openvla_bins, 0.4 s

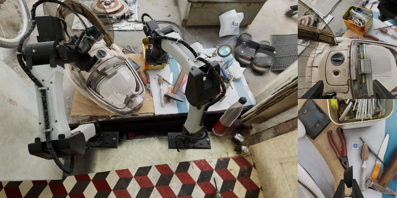R 26 -179 845, -10 22 97, 99 2 10, 11. L -215 -175 645, 33 -26 91, 67 74 -3, 70. Camera 842, 2 -46 -89

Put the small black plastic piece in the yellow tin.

119 57 170 148 124 111 17 133 142 176 100 134 118 173
